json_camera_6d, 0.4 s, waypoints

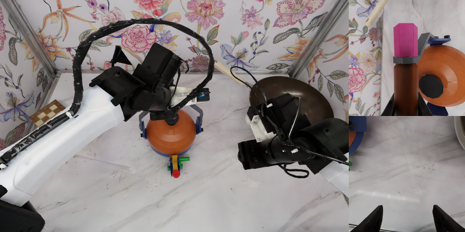R 215 106 562, -7 27 96, 98 -14 11, 70. L -7 -42 584, 29 0 96, 8 100 -2, 25. Camera 696, 1 -58 -81
{"right": {"position": [0.215, 0.106, 0.562], "rotation": [-0.169, -0.952, 0.256, 0.983, -0.143, 0.115], "gripper": 0.070}, "left": {"position": [-0.007, -0.042, 0.584], "rotation": [0.953, -0.079, -0.294, 0.076, 0.997, -0.021], "gripper": 0.025}}

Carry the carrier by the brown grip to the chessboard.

{"right": {"position": [0.215, 0.105, 0.562], "rotation": [-0.170, -0.952, 0.255, 0.983, -0.144, 0.117], "gripper": 0.071}, "left": {"position": [-0.151, -0.077, 0.577], "rotation": [0.955, -0.209, -0.212, 0.210, 0.978, -0.020], "gripper": 0.000}}
